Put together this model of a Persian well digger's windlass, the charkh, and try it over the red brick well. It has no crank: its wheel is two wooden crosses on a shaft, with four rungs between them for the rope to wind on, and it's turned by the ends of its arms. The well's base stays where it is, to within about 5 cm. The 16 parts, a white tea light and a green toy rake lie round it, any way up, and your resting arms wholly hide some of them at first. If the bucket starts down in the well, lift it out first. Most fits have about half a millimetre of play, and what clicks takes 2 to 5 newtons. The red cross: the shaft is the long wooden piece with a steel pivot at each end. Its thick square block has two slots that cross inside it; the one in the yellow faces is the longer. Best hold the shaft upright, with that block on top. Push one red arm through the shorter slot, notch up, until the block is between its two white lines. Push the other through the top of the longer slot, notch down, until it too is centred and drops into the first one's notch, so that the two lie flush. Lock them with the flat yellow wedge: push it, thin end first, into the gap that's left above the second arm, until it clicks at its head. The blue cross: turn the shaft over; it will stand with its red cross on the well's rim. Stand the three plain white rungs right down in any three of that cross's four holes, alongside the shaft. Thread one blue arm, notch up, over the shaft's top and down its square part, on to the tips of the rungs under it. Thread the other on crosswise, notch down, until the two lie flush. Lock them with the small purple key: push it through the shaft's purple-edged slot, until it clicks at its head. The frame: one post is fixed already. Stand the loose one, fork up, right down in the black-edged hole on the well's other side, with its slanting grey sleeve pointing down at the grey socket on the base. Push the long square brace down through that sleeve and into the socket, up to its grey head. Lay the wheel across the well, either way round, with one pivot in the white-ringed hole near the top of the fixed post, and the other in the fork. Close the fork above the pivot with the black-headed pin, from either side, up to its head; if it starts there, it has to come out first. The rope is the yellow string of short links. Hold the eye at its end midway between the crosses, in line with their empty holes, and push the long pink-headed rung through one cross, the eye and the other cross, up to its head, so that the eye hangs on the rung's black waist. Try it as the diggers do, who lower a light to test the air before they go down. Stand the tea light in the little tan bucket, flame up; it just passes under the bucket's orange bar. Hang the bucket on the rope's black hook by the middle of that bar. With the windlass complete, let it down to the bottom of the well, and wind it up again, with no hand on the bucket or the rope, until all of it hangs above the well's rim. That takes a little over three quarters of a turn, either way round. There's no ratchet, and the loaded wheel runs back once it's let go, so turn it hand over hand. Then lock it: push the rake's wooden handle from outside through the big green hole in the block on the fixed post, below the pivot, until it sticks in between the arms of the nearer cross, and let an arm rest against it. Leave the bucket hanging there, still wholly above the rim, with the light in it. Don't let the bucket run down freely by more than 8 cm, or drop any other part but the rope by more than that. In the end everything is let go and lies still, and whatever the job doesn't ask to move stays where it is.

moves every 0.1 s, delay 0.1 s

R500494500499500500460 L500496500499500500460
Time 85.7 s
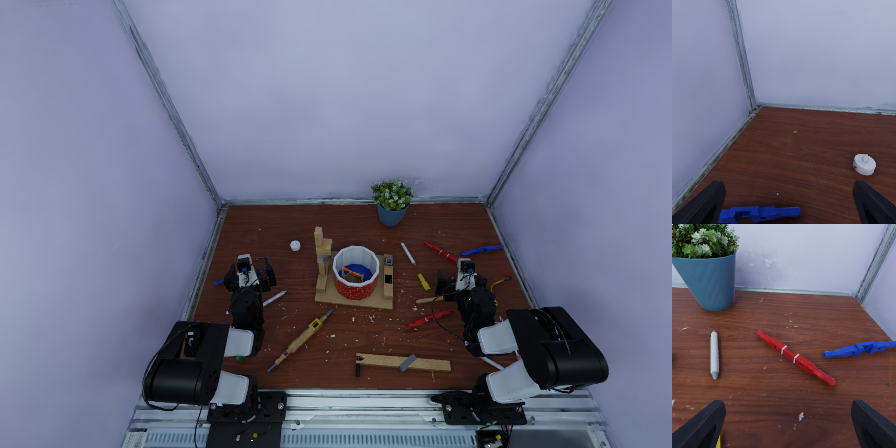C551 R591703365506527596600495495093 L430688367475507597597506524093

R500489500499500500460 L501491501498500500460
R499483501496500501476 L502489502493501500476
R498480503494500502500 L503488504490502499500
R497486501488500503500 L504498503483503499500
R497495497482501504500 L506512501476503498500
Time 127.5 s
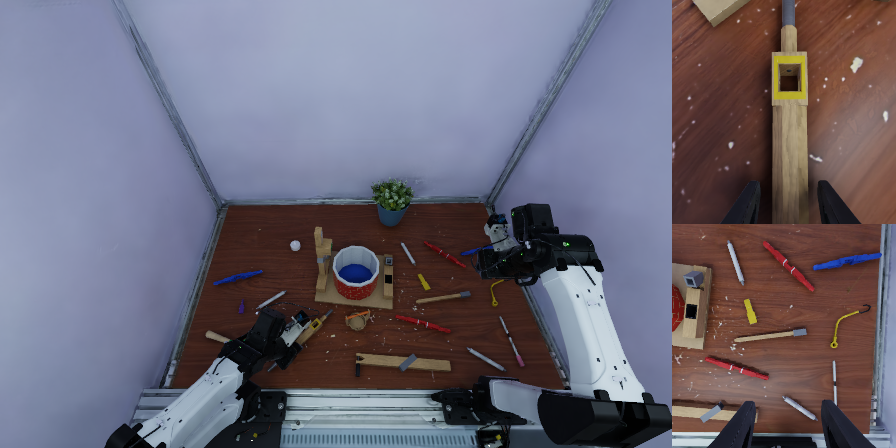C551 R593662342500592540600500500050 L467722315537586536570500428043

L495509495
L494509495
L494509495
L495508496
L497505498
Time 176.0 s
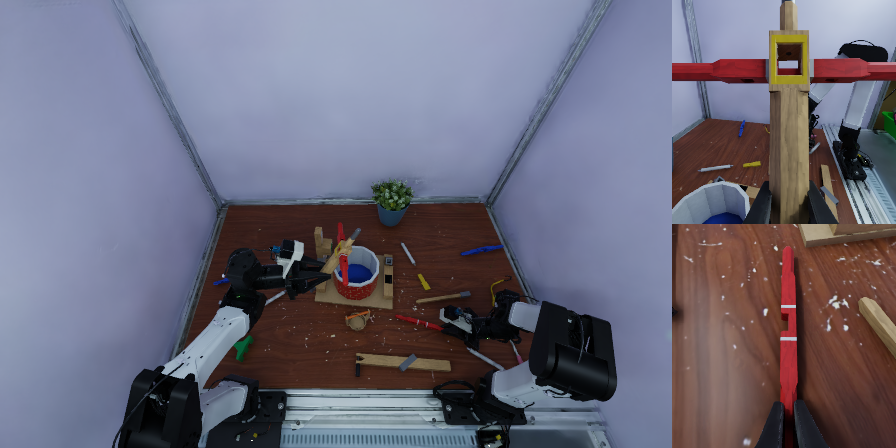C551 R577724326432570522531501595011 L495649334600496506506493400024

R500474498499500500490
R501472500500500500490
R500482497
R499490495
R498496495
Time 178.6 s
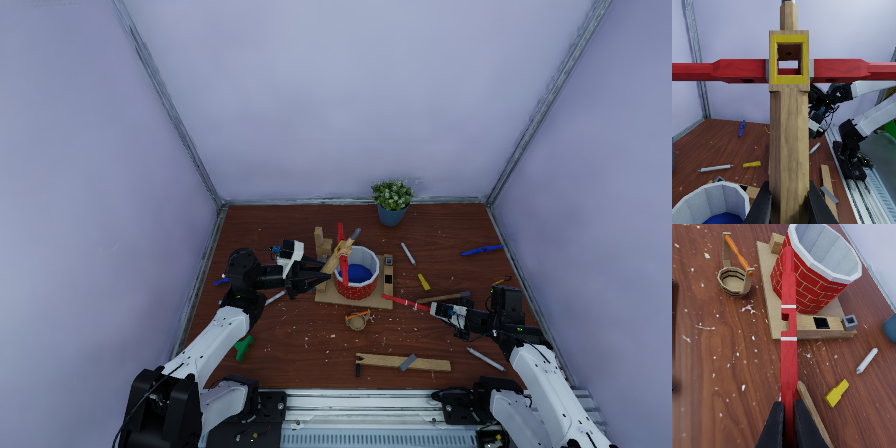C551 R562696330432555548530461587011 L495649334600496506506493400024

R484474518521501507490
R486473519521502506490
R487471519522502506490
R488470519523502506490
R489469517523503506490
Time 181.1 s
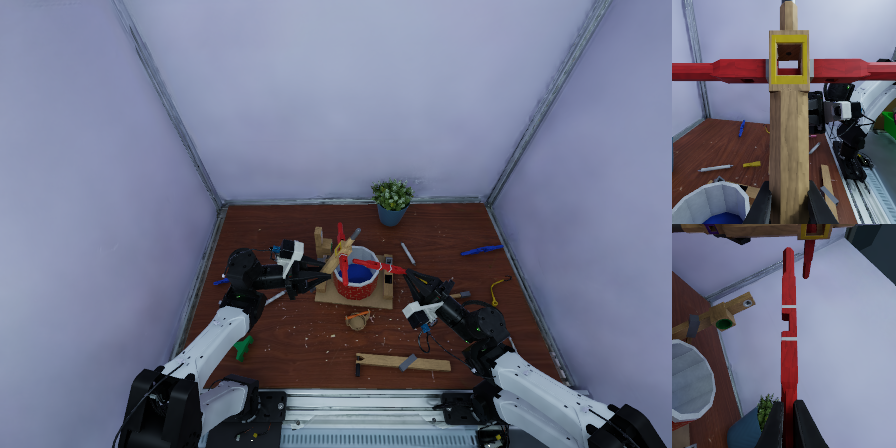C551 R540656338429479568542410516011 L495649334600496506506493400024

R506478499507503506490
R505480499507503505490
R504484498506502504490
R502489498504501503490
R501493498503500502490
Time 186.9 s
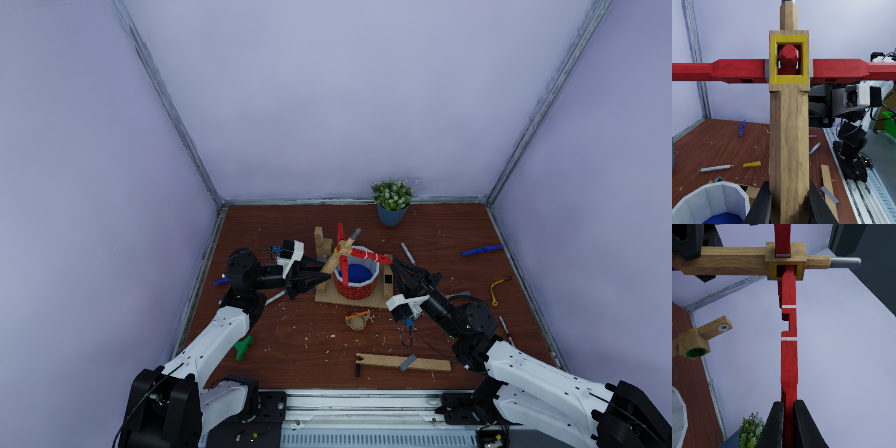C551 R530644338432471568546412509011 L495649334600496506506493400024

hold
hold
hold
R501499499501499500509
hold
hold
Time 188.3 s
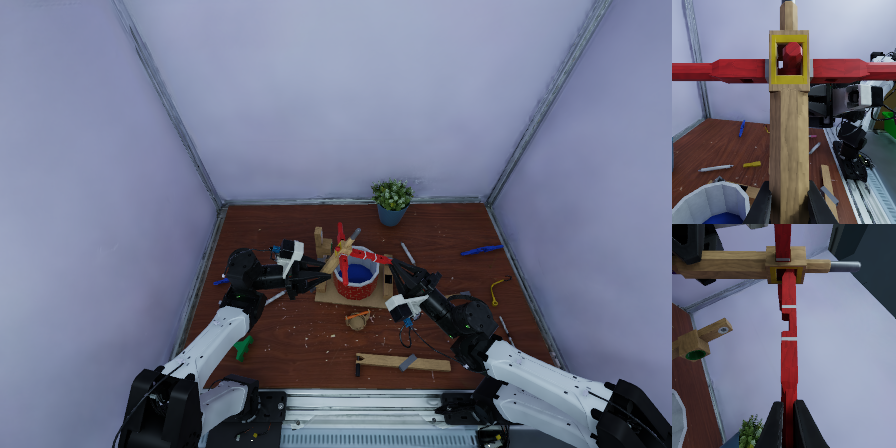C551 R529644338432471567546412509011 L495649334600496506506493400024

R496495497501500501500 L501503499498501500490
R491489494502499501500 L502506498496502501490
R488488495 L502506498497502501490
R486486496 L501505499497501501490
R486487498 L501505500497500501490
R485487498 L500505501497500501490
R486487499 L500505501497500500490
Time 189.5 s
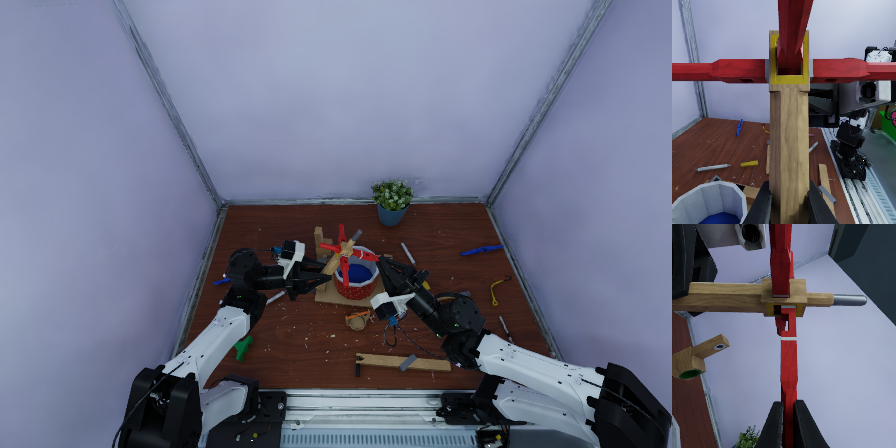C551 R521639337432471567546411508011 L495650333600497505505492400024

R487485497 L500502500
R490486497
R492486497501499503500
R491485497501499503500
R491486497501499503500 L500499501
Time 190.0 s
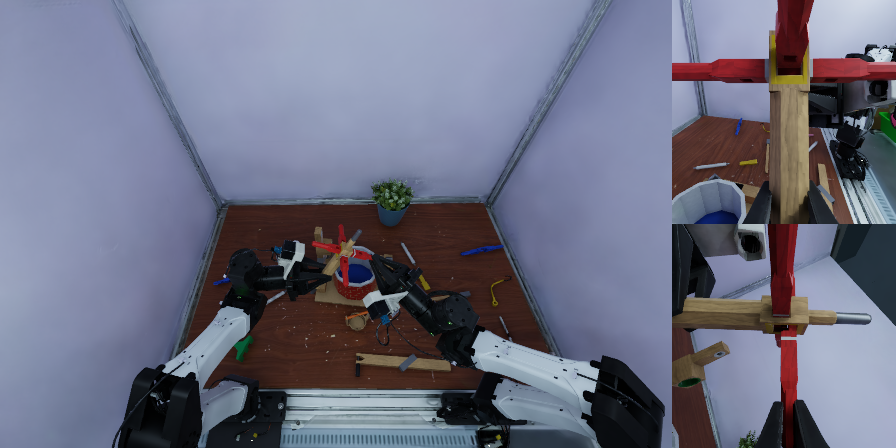C551 R517638338432472567545411508011 L495650334600497505505491401024

R493488497
R494489497 L500498500501500500490
R493489497501499502500 L500497500
R493494498500499501500 L499495500503499500490
R493498499500500500500 L499493501504499499490
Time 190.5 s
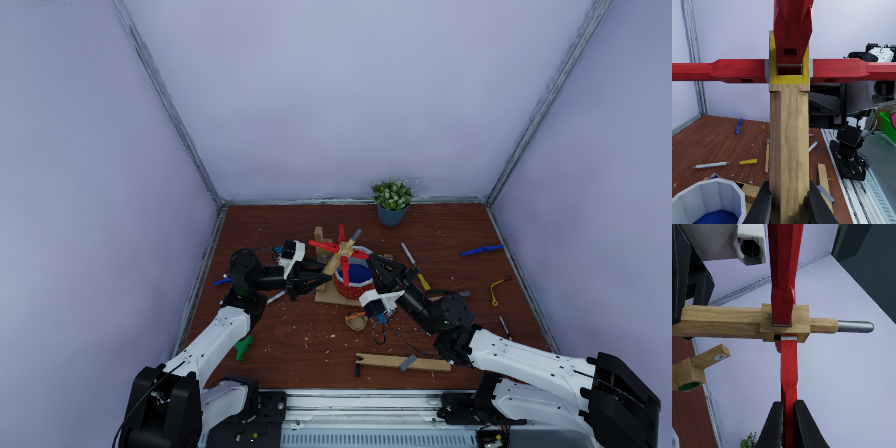C551 R516638338432472568545411508011 L495651334600497506505490401024

R495502500499500499500 L499492501505499499490
R495505500 L499491501506499499490
R495507500499500498500 L498490501506499499490
R494507499 L499490500506499499490
R494508499 L499490500506499499490
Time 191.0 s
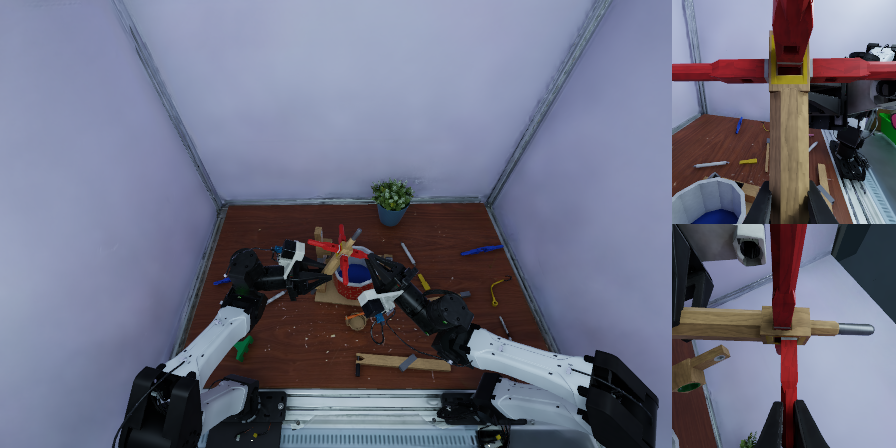C551 R515638338433472568545411508011 L495651334600497506505489401024

R495505498499499499500 L499491500506500499490
R496502498499499500500 L499492500505500499490
R497499498500500501500 L499493500505500499490
R497499498 L499493499505500499490
R497500498 L499494499504500499490
R497500498 L499494499504500500490
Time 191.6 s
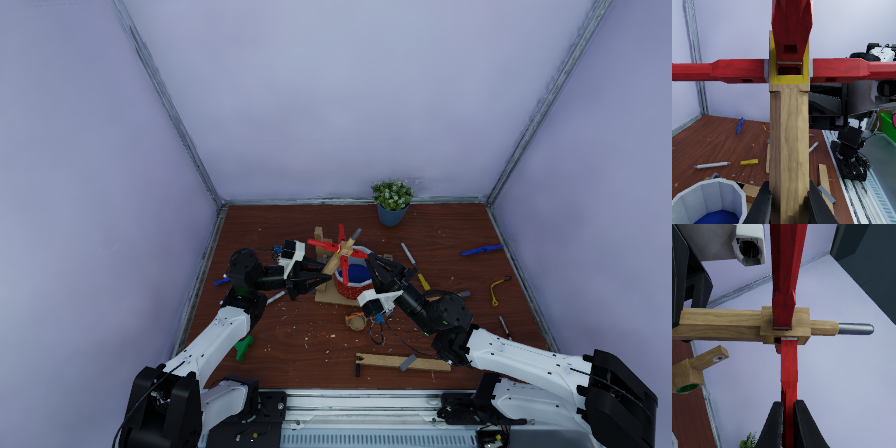C551 R515637338433471568546411508011 L495650334600497506506490401024

R496501498 L499495499504500500490
R496501498 L499495499503500500490
R497500498 L499494499503500500490
R497500499 L500494499503500500490
R498500499 L500494499503500500490
R498500499 L500494499503500499490
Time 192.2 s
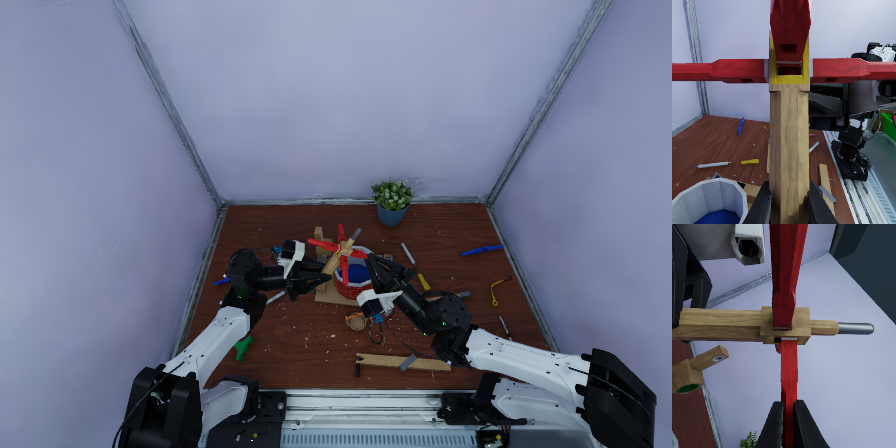C551 R515637338434471569546412507011 L495650334600497506506490401024

L500495500
L500496500
L500496500
R499502500 L500497500
R499502501 L500497500
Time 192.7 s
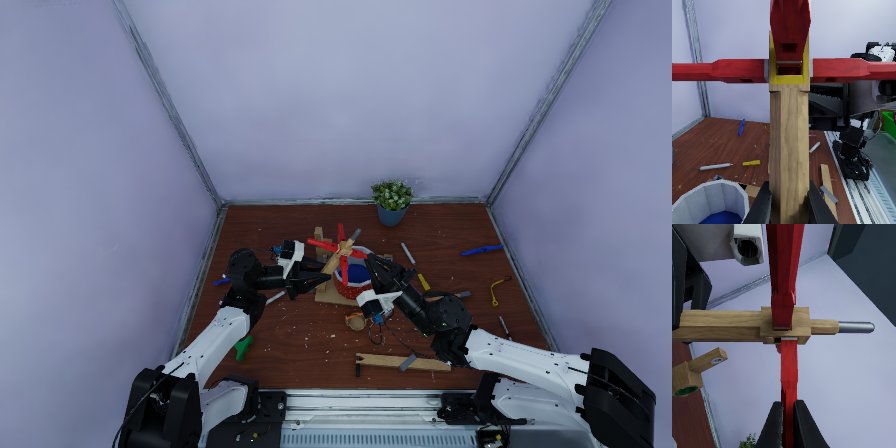C551 R515637338434470569547412507011 L495650334600496506506492400024

R499503501 L500498500
R499503501
R499504501
R499504501
R499504501
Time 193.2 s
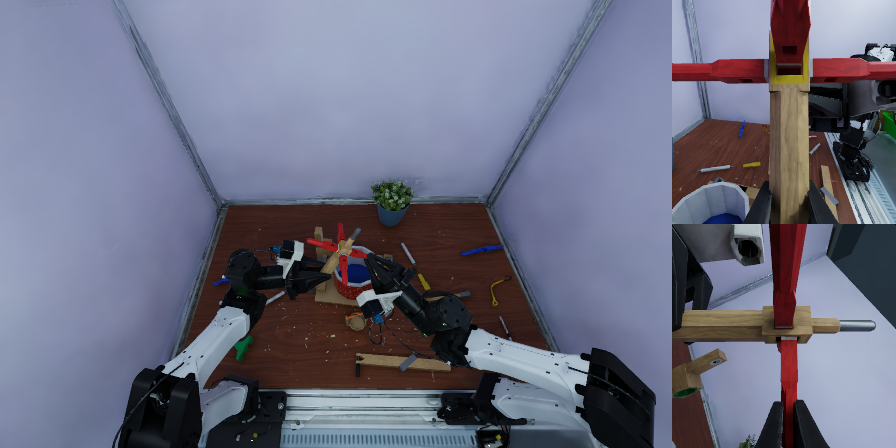C551 R515636337434470568547412507011 L495649334600496506506493400024

R499504501
R503503503500501498500 L499498501501500500490
R506502505501502497500 L498496502502499500490
R503504504501501497500 L499497501
R500505501500499496500 L500498500
R498505499 L501498499
R495508499500499497500 L501498499
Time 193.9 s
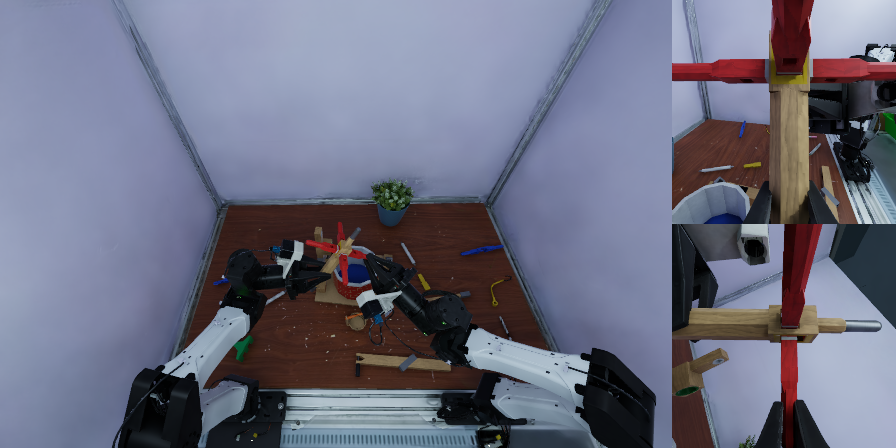C551 R515637338432471568545411507011 L495649334600496507506493400024

R495511499499499496500 L501497499
R496514500499499496500 L500497500502500500490
R497511500499499497500 L500498499
R498508500500500498500 L500499499501501500490
R499505499 L500500499500501500490
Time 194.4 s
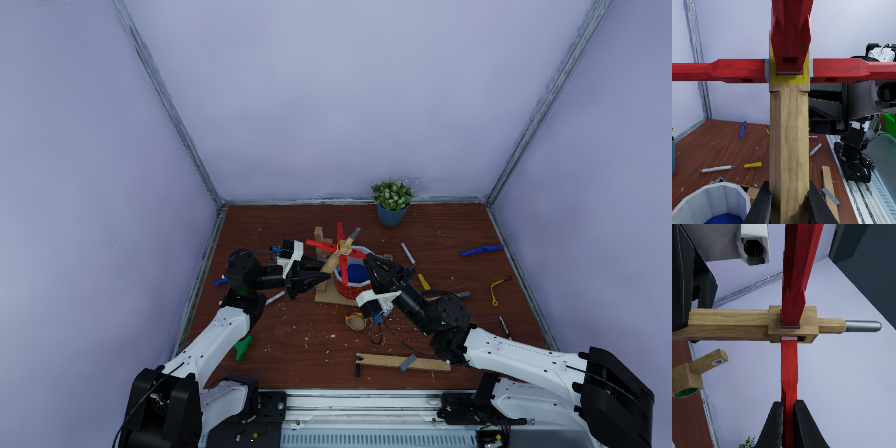C551 R514637338433470568546411507011 L495649334600496507507493400024

R501502499501500499500 L500501499
R501500499
hold
hold
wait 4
R501502500 L500502501
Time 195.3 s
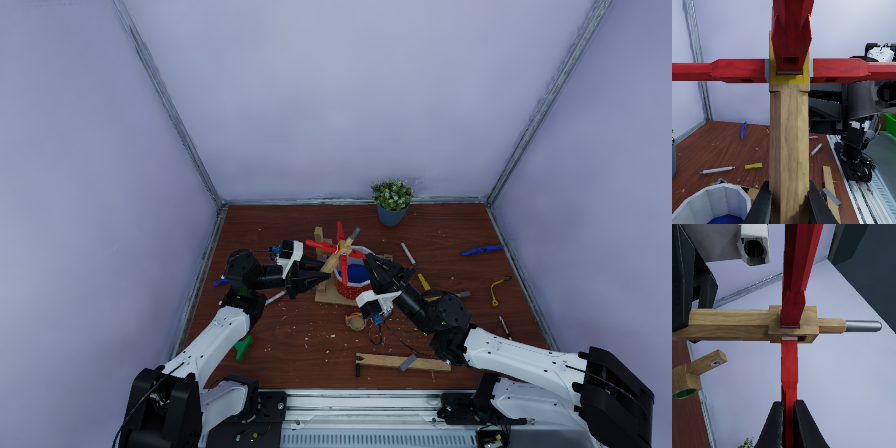C551 R514637337432470567546411506011 L495648334600495507506495400024

R501502500 L500502501
R501502500 L500502501
R501502501 L500502500
R501502501
hold
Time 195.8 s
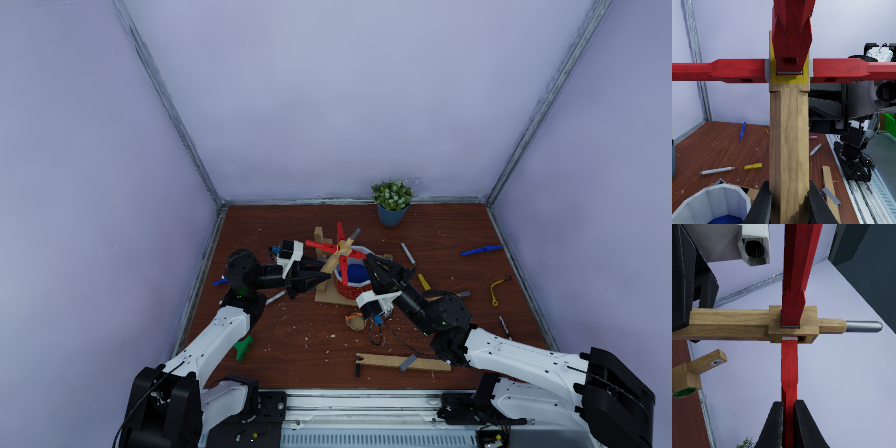C551 R514637337432470567545411506011 L495649334600495506506495400024

hold
R500502500500500501514
R500502500500500501510
hold
R501497500
R501496500
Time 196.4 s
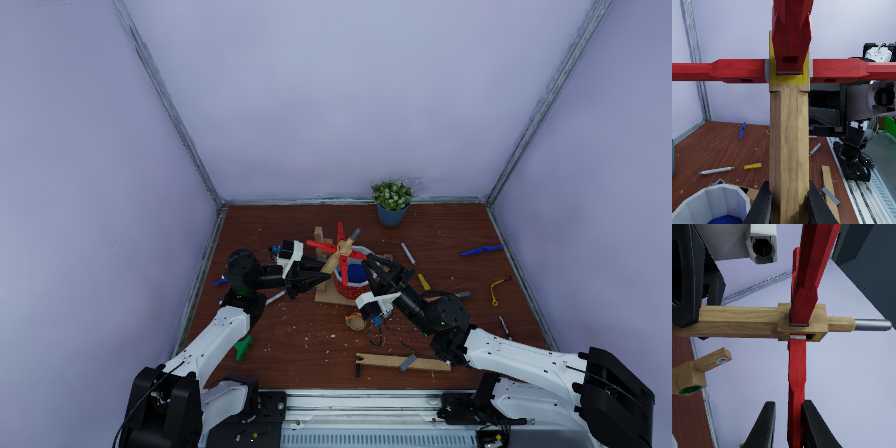C551 R514638337431471567544410507022 L495649334600495506505495400024

R502496500
R502495500
R502495500
R501496499
R501498500
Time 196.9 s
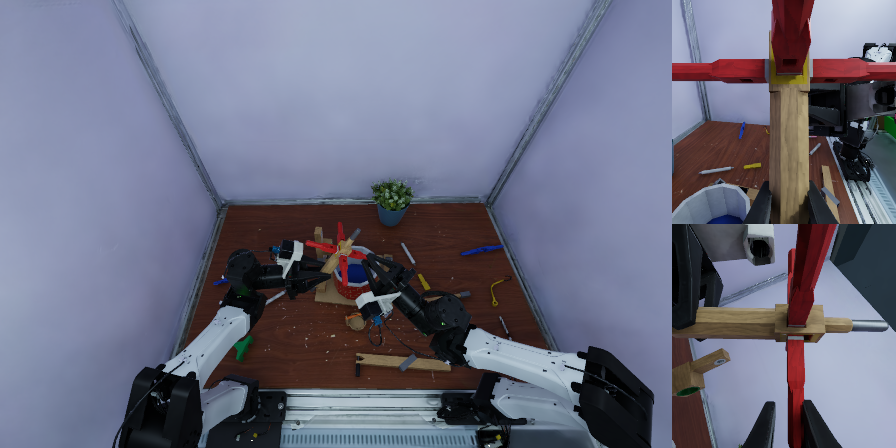C551 R514638337432470567545411506022 L495649334600495506505494400024

R500499500
hold
hold
hold
R507503494
R513506488
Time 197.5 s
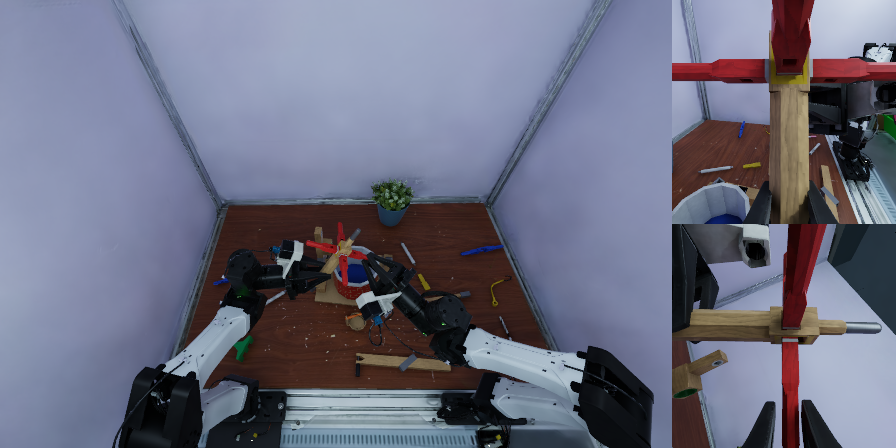C551 R514638337432469567545411506022 L495649334600496506505494400024

R519507483
R522504480
R523512489495503502517
R524521499489505501517
R524530512482508502509
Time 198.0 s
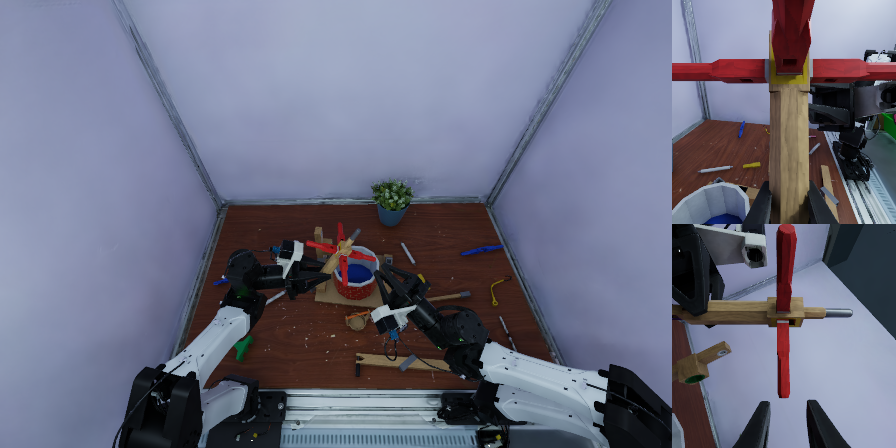C551 R522640331433468567548412506033 L495649334600496506505494400024

R524535520477509503500
R524539526474511504500
R524541527473511504500
R524542527473511505500
R524541526473511505500
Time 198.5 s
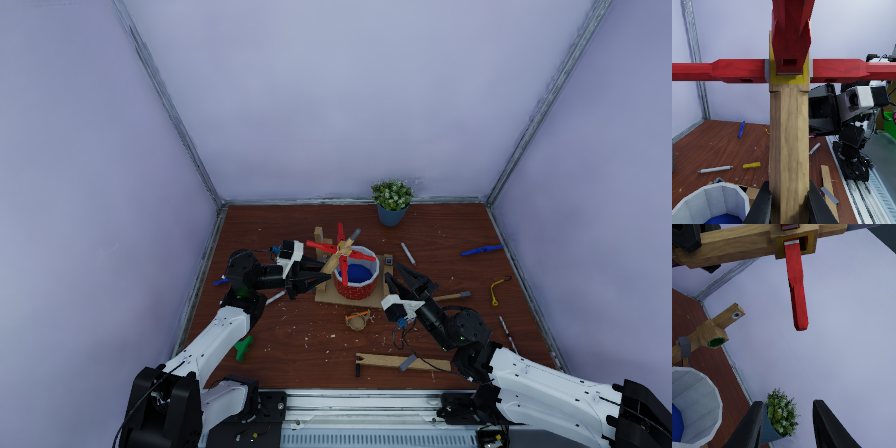C551 R531651338443483580554419522038 L495649334600496506505494400024

R524542524473511506500
R524542523473511506500
R524540522473511507500
R524539521473510507500
R522536519474510507500
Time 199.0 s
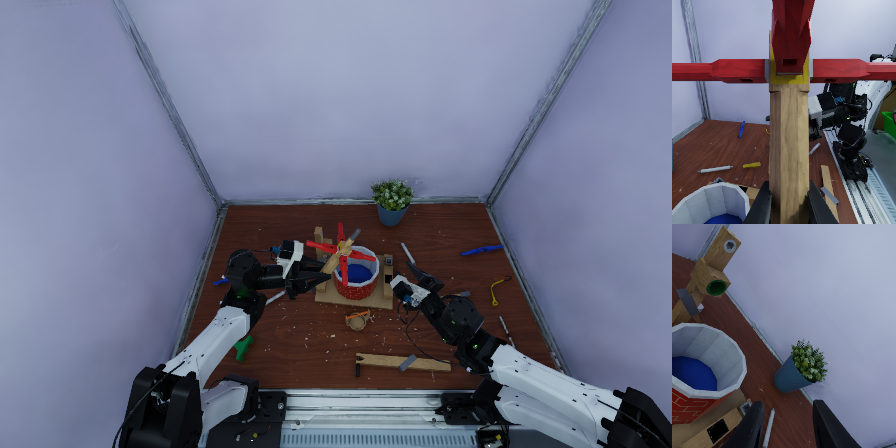C551 R541666348457507590564432536038 L495649334600496506505494400024

R520533517475509507500
R518532514475508507500
R519533513475508507500
R518532510475508507500
R518532508475508507500
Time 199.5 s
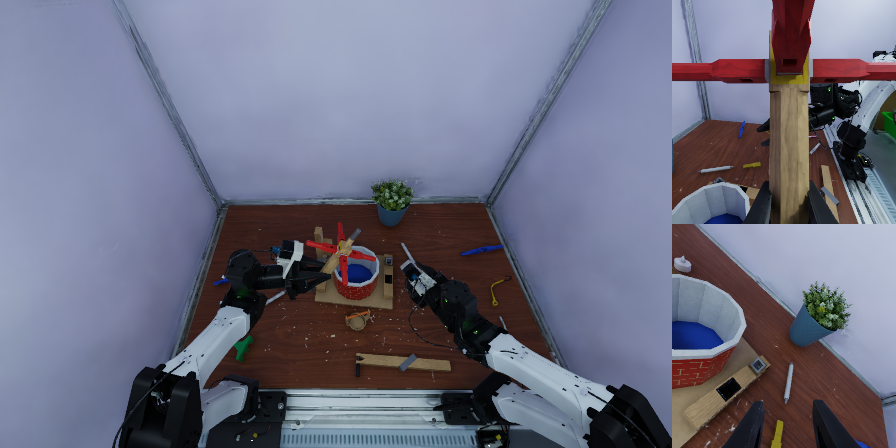C551 R552680355470532590575450543038 L495649334600496506506494400024

R517531506474508507500
R518531504474509507500
R518531502474509507500
R518531500474509507500
R519531498474509507500
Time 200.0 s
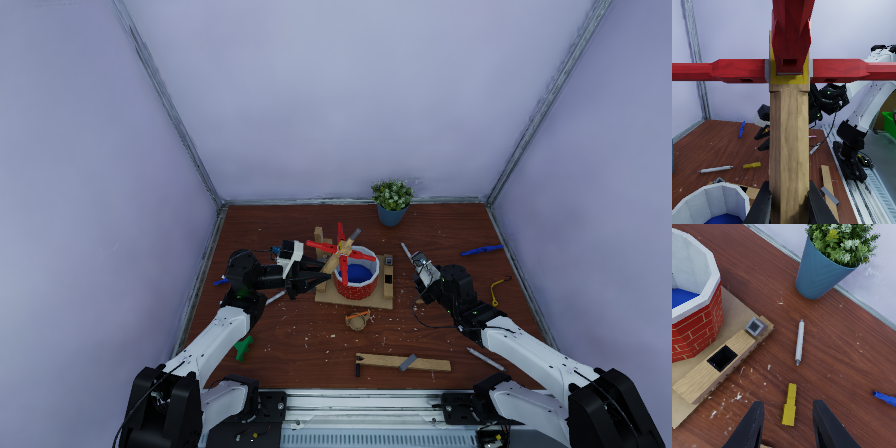C551 R561693359479556580585469543038 L495649334600496506506494400024

R518529497475509507500
R518530496475509507500
R516529495475508507500
R510520495481505506500
R507517495484504505500
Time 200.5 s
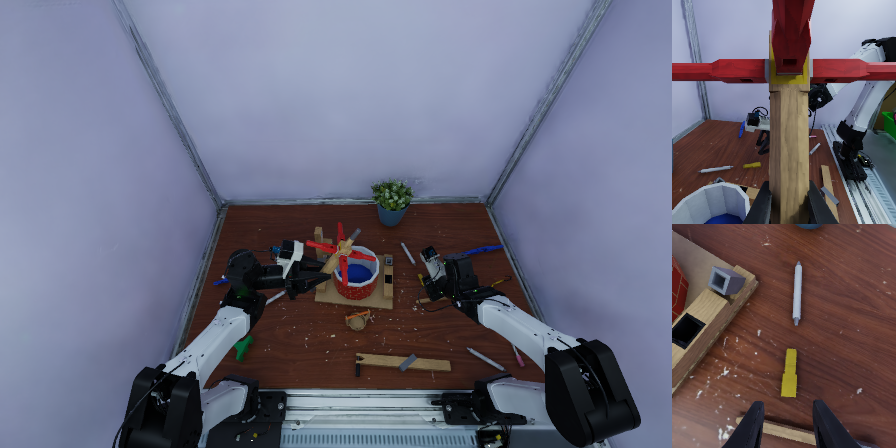C551 R570705360486576563592487536038 L495649334600496506506494400024

R504515495487503505500
R505515497488503504500
R504512498490503504500
R502509499492502503500
R500506500494501502500
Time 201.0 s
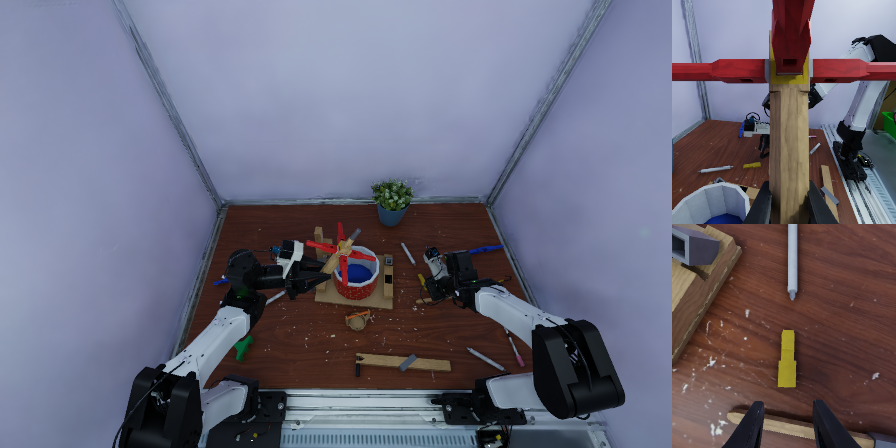C551 R573712359486584553595496532038 L495649334600496506506494400024

R500506500495500502500
R500506500495500502500
R500506500496500502500
R500506501496500502500
R499502501498500502500
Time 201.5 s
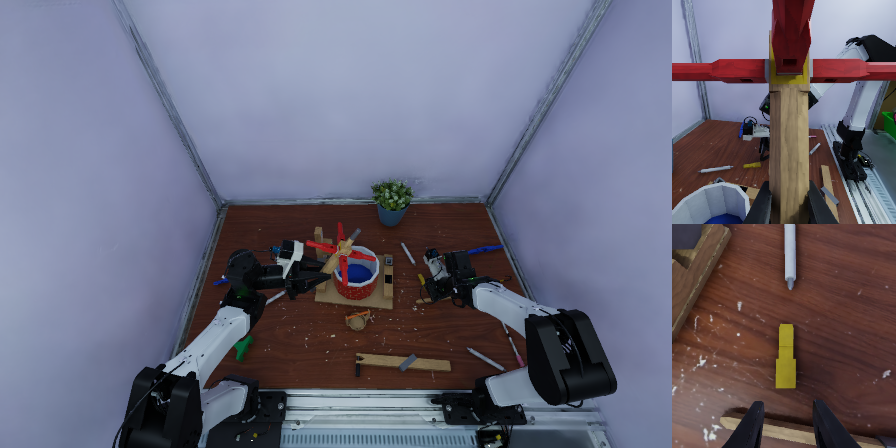C551 R574716359486586549595498530038 L495649334600496506506494400024

R499499502
R498496503
R498497502
R498497502
R498497502
R498497502
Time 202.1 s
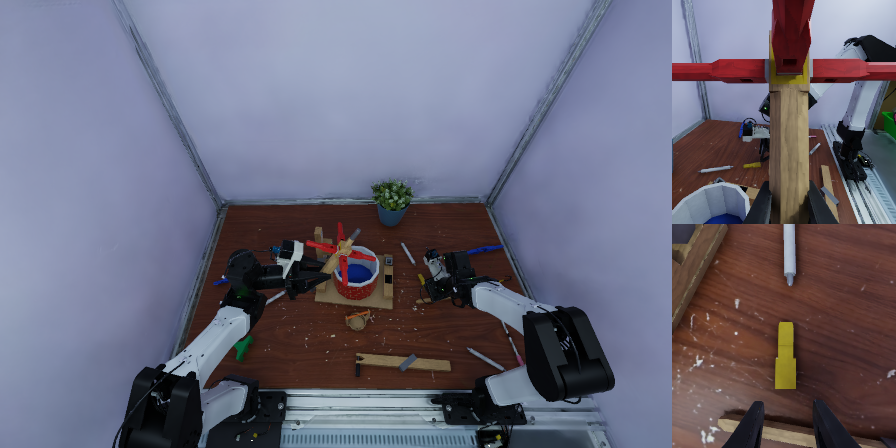C551 R574717359486587548595499530038 L495649334600496506506494400024

R499498501
hold
R500501498
R500502498
R500501498
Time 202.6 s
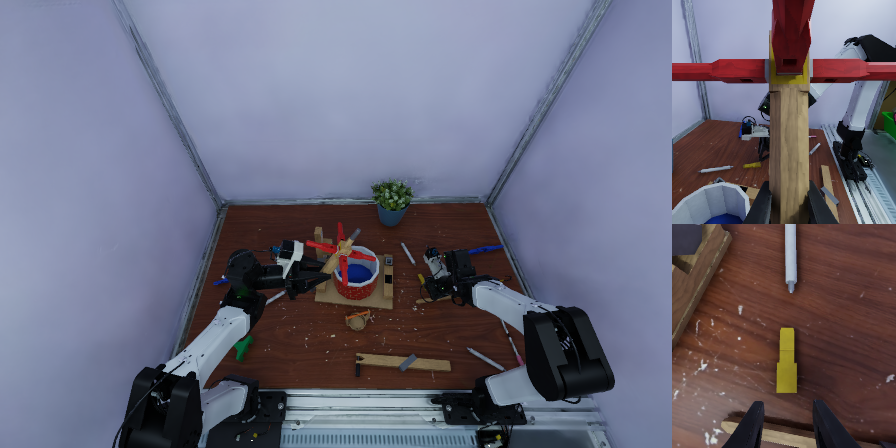C551 R573716360485586548595500530038 L495649334600496506506494400024

R500501498
hold
hold
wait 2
R499506505
R497510509502500500500
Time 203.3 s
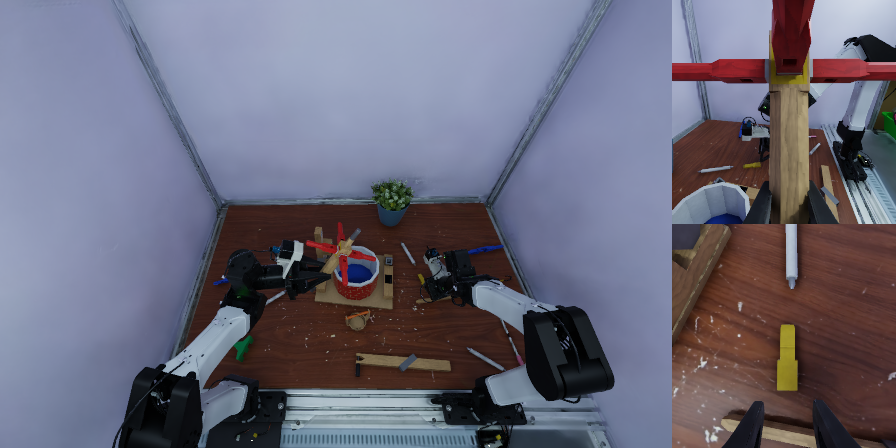C551 R573716359485587547595500530038 L495649334600496506506494400024

R497512511
R497509512504500500500
R498507511504500500500
R498508509503500500500
R499509506
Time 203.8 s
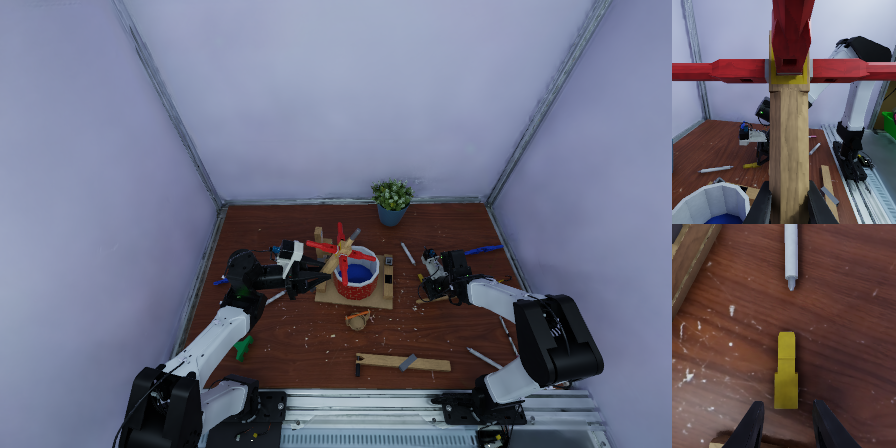C551 R573721362485587547595500530038 L495649334600496506506494400024

R499509504
R499509503501501500500
R499510501
R500509499
R499506499
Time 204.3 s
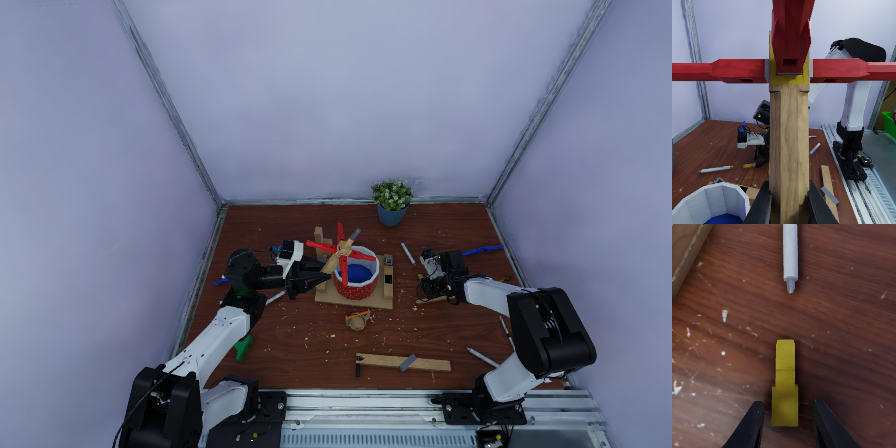C551 R573723363485587547595500530038 L495649334600496506506494400024

R500504499
R500504498
R500505497
R500505497
R500504498
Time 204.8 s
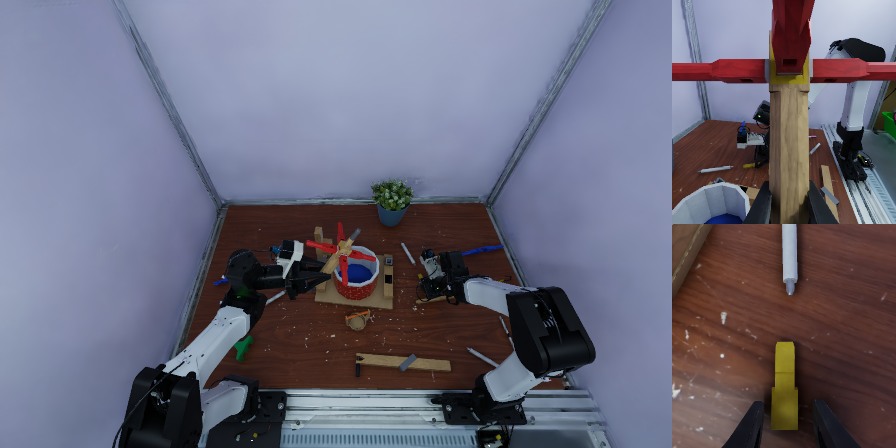C551 R573724364485587548596501530038 L495649334600496506506494400024

R500503499
hold
hold
hold
hold
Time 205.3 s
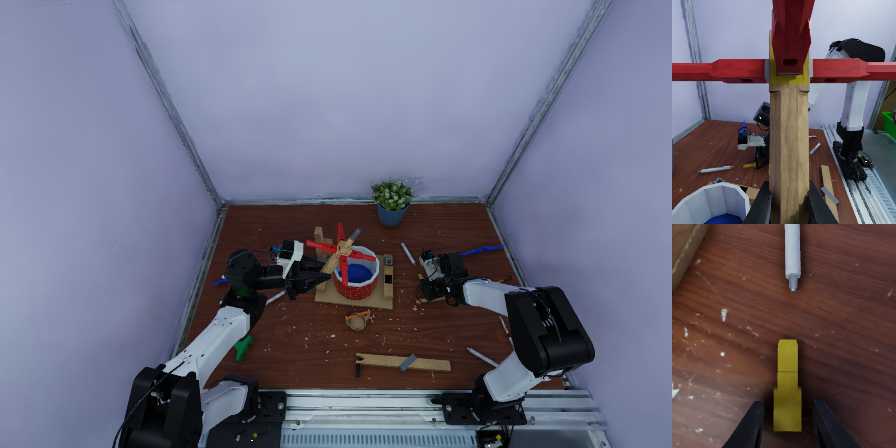C551 R572725363485587548596501530038 L495649334600496506506494400024

R500500499500500499462
R500500499500499499462
R500500499500500500482
R500500499500500500482
R500500500500500500482
